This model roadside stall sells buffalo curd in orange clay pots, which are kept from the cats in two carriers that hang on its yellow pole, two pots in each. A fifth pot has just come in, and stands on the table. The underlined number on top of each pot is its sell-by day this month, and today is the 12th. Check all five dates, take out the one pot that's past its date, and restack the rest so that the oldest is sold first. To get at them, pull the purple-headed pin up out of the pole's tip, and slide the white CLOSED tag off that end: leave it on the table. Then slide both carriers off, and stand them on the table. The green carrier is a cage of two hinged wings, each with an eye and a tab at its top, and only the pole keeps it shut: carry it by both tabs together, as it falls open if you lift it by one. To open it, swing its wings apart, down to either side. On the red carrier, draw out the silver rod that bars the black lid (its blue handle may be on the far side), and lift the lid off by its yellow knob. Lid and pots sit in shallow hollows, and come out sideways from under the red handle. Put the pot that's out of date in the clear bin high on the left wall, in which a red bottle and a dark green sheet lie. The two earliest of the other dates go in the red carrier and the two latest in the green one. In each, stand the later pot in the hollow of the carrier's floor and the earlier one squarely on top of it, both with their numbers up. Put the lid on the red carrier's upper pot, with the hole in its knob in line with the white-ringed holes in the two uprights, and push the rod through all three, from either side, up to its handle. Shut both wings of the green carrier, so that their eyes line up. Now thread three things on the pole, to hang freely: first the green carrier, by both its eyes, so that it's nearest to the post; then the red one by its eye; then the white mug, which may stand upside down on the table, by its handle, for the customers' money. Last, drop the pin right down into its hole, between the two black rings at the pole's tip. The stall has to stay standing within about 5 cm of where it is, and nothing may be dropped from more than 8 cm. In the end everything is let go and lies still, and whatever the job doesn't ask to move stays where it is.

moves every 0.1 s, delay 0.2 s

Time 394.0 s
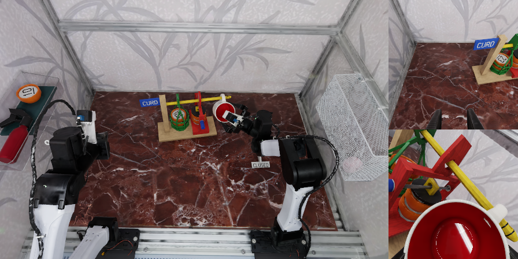C555 R531697406428510568548436560085 L426656349501548588600500499027

R497504497
R497504497
R498503497
R499503497
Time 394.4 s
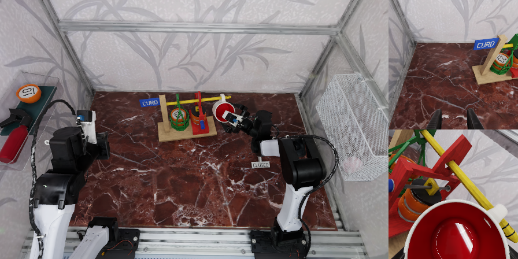C555 R531697406428510568548436560085 L426656349501548588600500499027

R499503497
R500503498
R500503498
R500503498
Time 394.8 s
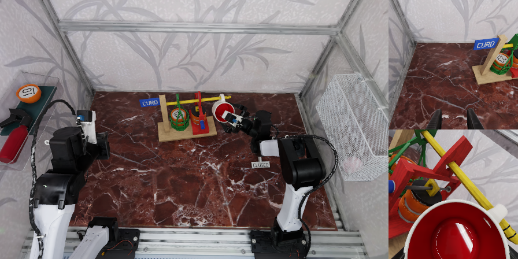C555 R530697406428510568548435560085 L426656349501548588600500499027

R500503498
R500503498
R500503498
R500503498
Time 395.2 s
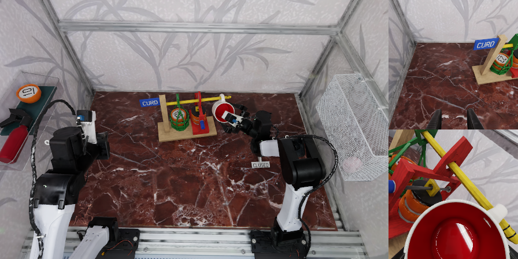C555 R530697406428510568548435559085 L426656349501548588600500499027

R500503499
R500503499499499500514
R500503499499499500511
R500503499499499500509
R501504501
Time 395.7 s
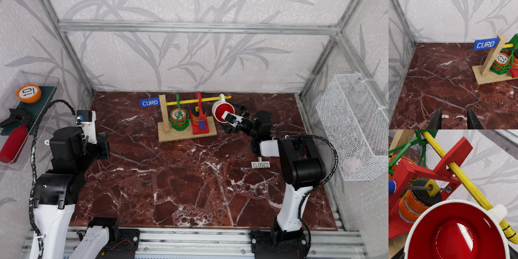C555 R530697405427509567547435560094 L426656349501548588600500499027

R502504502
R502504502
R510503495
R518502488
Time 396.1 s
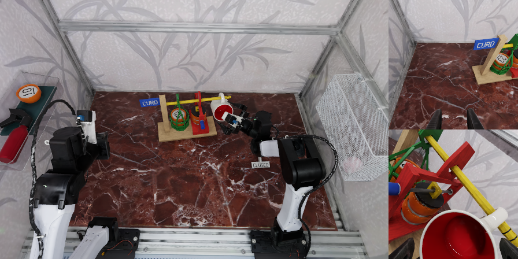C555 R530697405426509567546435560094 L426656349501548588600500499027

R527499479498501499500
R534493474
R533485476501501499500
R531488481496503496500
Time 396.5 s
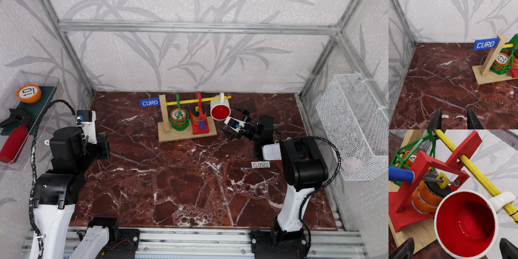C555 R536702399427513567547438563094 L426656349501548588600500499027

R529497485490505492500
R530506487483506489500
R531514487479508487500
R533520487476509486500
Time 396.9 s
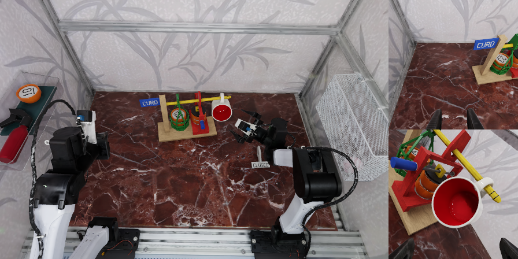C555 R545698394431520569546438564094 L426656349501548588600500499027

R533518489476511486500
R534516489476511486460
R534515488476511485460
R534514487476511485461
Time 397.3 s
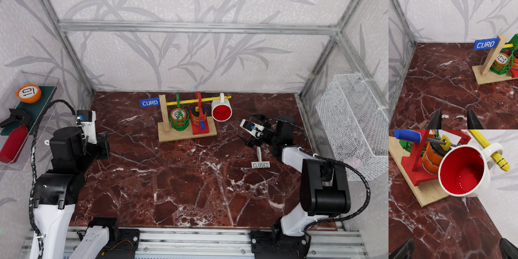C555 R554704390441543568545448573076 L426656349501548588600500499027

R535514485476511485482
R535513483476511485490
R535512483477511485500
R534512482477511485500
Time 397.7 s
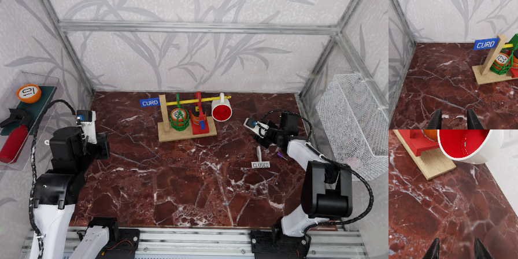C555 R563709388454565561547460579038 L426656349501548588600500499027

R534514482475511485500
R535518481474511485500
R536519480473512485500
R536519478473512485500
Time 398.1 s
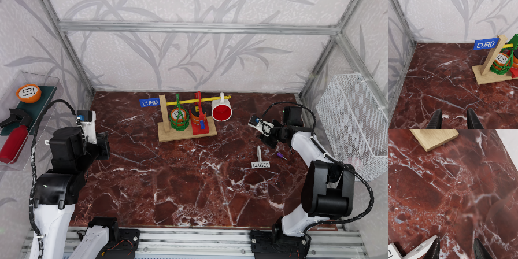C555 R571711385469581550550469581038 L426656349501548588600500499027

R536517478474511485500
R536515478474511485500
R537515476474512485500
R537514475474513486500
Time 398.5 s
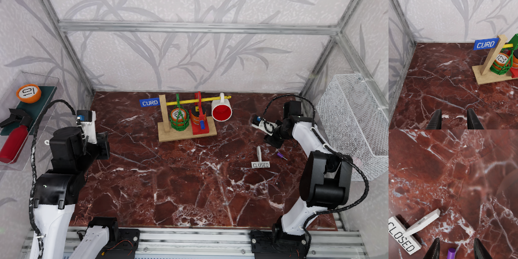C555 R580716382485593532554480582038 L426656349501548588600500499027

R536513474474513486500
R528508478480510489500
R525506479482509490500
R522503480484508492500
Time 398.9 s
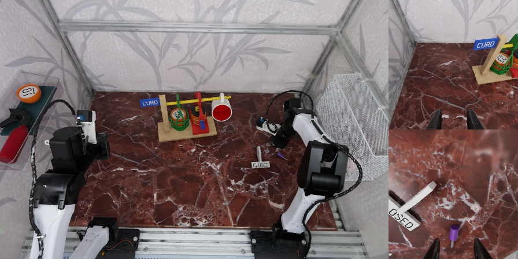C555 R589721379499599513560490579038 L426656349501548588600500499027

R522503483484508492500
R520503484486507493500
R515501485489505495500
R513500485490504496500
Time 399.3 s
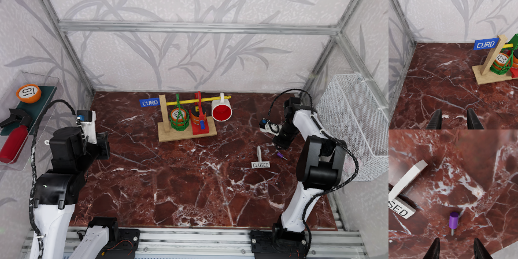C555 R594723376506600502564494577038 L426656349501548588600500499027

R512499486490504496500
R513500488490505496500
R513501487489505495500
R514501486489505495500
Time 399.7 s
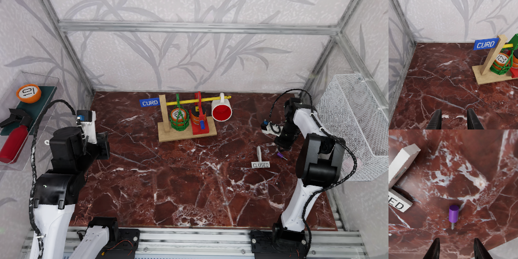C555 R597723375510599497565496576038 L426656349501548588600500499027

R511499487491504496500
R509498488493503498500
R506497489494503498500
R505497490495502499500
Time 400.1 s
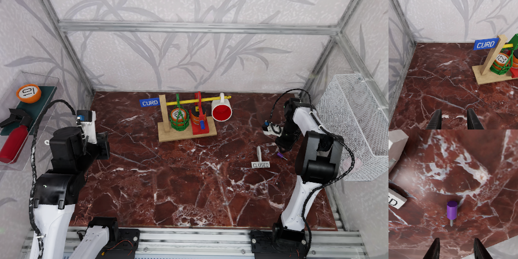C555 R599724374512599492567498574038 L426656349501548588600500499027

R505497491495502499500
R504497491495502499500
R504497492496502499500
R502499494497501500500
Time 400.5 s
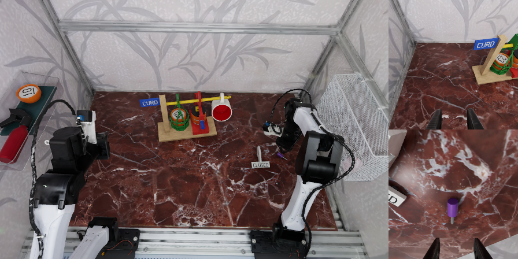C555 R600724373513599490568498574038 L426656349501548588600500499028

R501500496
hold
hold
hold
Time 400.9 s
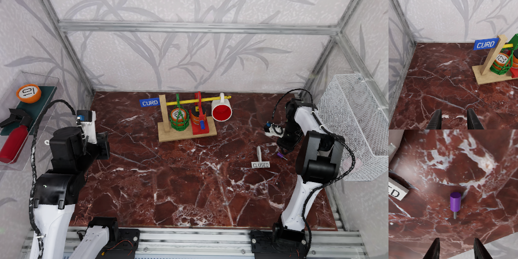C555 R600724371513598487568501573038 L426656349501548588600500499028

hold
R498508502
R496515504
R494523504
R493526503500501500500
R494523501
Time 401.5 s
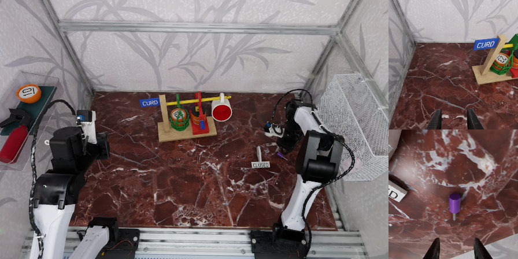C555 R600726372513598487569500573038 L426656349501548588600500499028

R494519502
R494516502
R494516501
R494513500
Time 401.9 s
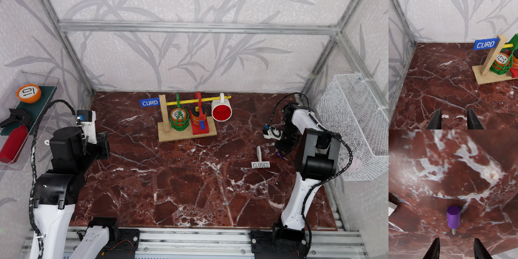C555 R600731372513598487570500571038 L426656349501548588600500499028

R494513500
R493513500
R493514499
R493515498
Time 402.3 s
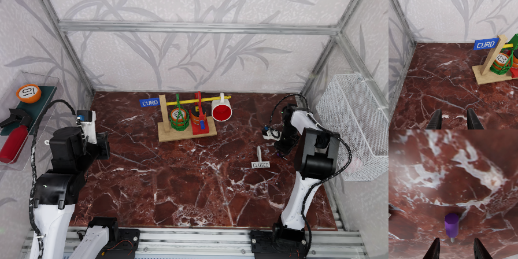C555 R600733373513598487570500571038 L426656349501548588600500499028

R494512498
R494509499
R494507499
R494506498
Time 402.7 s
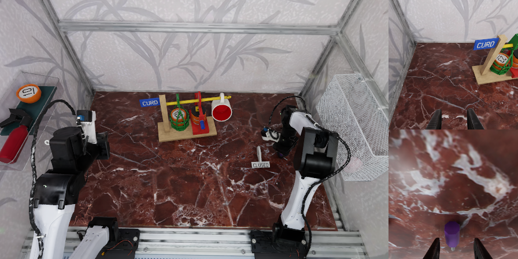C555 R600736373513598487570500571038 L426656349501548588600500499028

R494506498
R494506497
R495505498
R497503499
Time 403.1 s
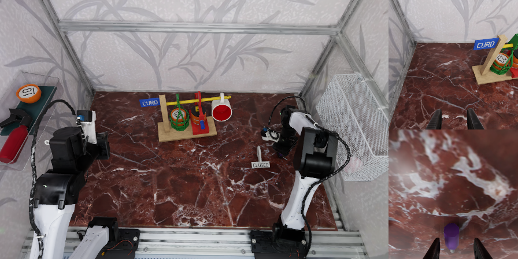C555 R599736373513598487570500572038 L426656349501548588600500499028

hold
hold
hold
hold
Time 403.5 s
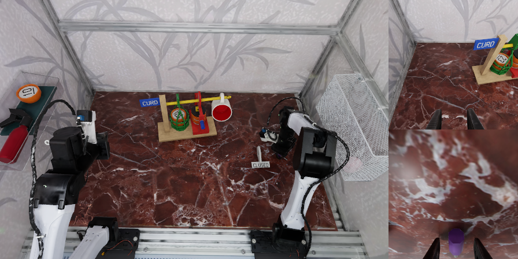C555 R599737373513598487569500572038 L426656349501548588600500499028

R499500499500500500469
R499500500500500500469
R500499500500500500485
R500499500500500500494
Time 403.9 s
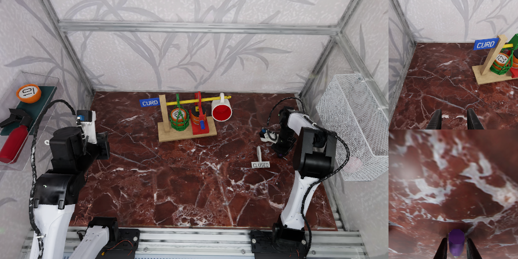C555 R599737373513598487569500572013 L426656349501548588600500499028

R500499500500500500494
R500499500500500500494
R500488500
R499478500
R494461503503500503490
R488445509508500506490
R479441514514501511490
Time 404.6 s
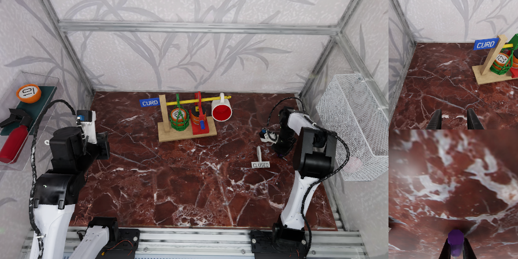C555 R598736372512598485569502572014 L426656349501548588600500499028

R472441516519501515490
R467446518521502518490
R465452519521502520490
R465456520522502521490
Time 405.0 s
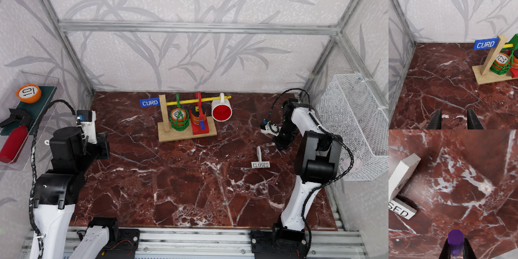C555 R592722376502600499570500571014 L426656349501548588600500499028

R465457521523501521490
R465457521524501521490
R464455522525501521490
R464454524526502521490
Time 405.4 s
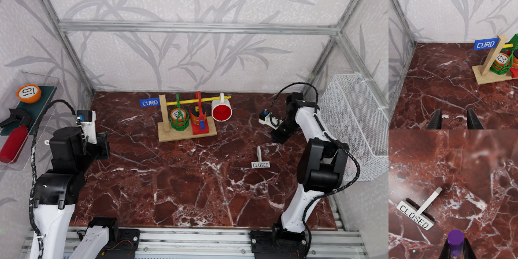C555 R583713380483597516572501570014 L426656349501548588600500499028

R465453525526502522490
R466451526527502522490
R466450527527501522490
R466447526528501522490
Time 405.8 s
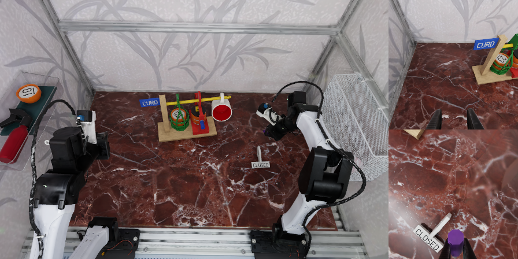C555 R574705385467588534574501567014 L426656349501548588600500499028

R465445527529501522490
R466442526529501522490
R466440527530501522490
R467437527531502522490
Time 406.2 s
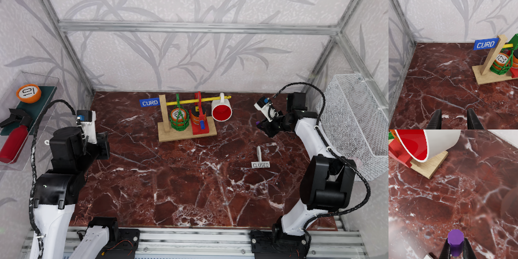C555 R564697390453573550575503566014 L426656349501548588600500499028

R467435526531502522490
R468431526531502522490
R468427526532502521490
R472429523531502520490
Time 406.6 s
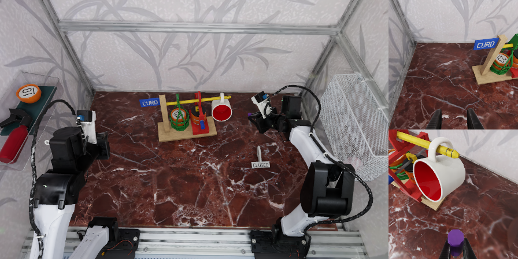C555 R554689396443552564577505564014 L426656349501548588600500499028

R476431519529502518490
R486442513524501513490
R495453509519501508490
R500464506514501505490
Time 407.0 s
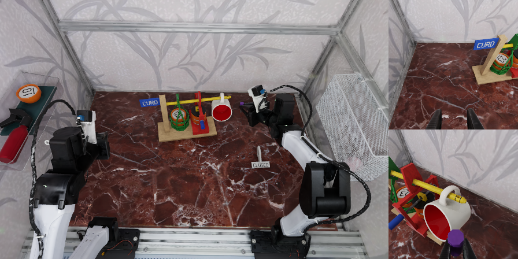C555 R546679402438530572577505564014 L426656349501548588600500499028

R501472503511501503490
R501476502509501502490
R502478501509501501490
R501480501508501501490
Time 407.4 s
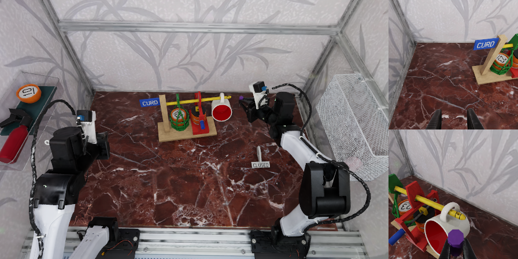C555 R545675403438524574577505563014 L426656349501548588600500499028

R502483500507501500490
R502487499505501500490
R502491499503500500490
R501495499
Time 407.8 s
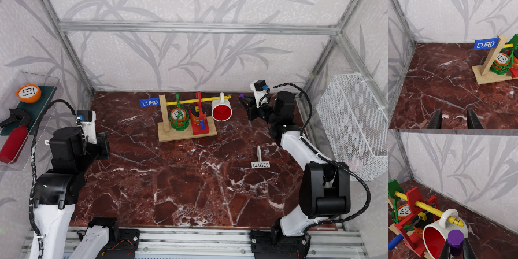C555 R545671403438520576577502563014 L426656349501548588600500499028

hold
hold
hold
R494502508
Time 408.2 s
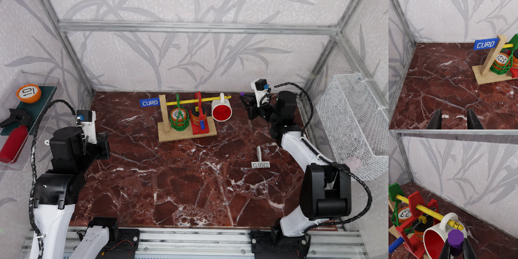C555 R545670403438518576577500563014 L426656349501548588600500499028

R487503516
R480504526
R476507532
R480511530
R485511526498502500490
R489509523498503500490
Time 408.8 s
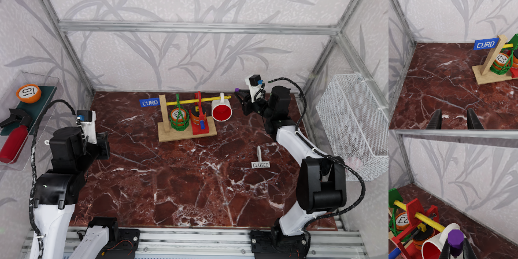C555 R539670410436518575576500565014 L426656349501548588600500499028

R489507521
R490508519
R492509515
R494512513
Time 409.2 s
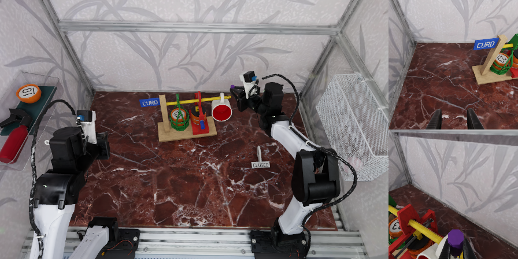C555 R536670414437518576577500564014 L426656349501548588600500499028

R495514511
R495515511
R494516511
R495515510
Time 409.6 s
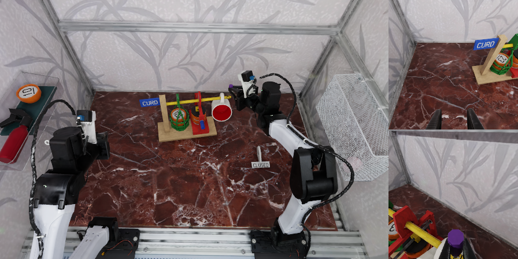C555 R536672415438519576578500563014 L426656349501548588600500499028

R495513509
R496512508
R496511507
R496512507
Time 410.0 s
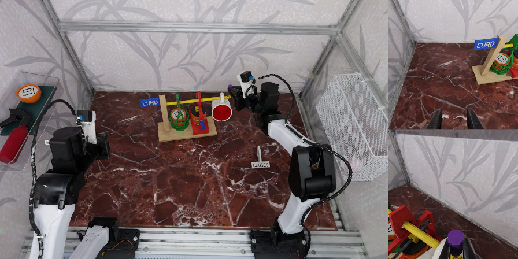C555 R535672416438518576578500563014 L426656349501548588600500499028

R496512507
R496512507
R497511506
R498504504
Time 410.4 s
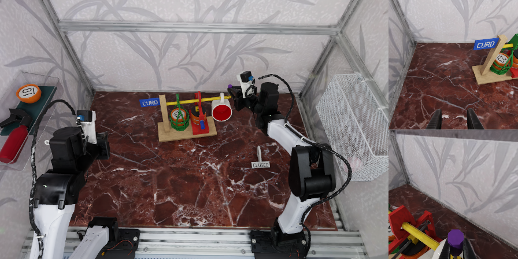C555 R535674417438519576578500563014 L426656349501548588600500499028

R500497503
R500494501
R500497500
R500499500
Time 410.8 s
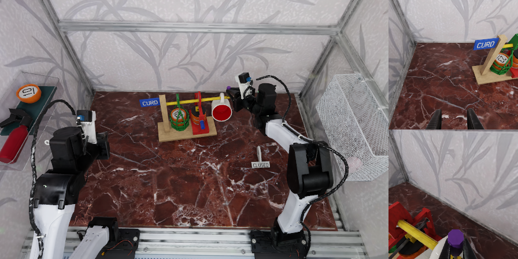C555 R534676418438520576578501563014 L426656349501548588600500499028

hold
hold
R501500499
R502500499
R502500499
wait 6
R501499498
R501500498
hold
hold
hold
hold
R501500499
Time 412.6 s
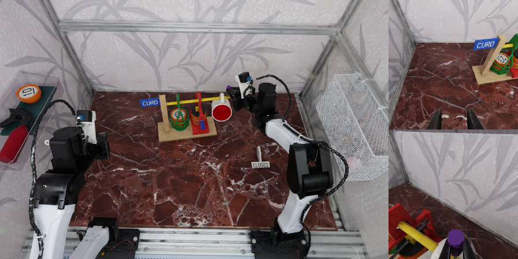C555 R534676418438519576578501563014 L426656349501548588600500499028

R503499499
R503498500
R503499500
R503499500
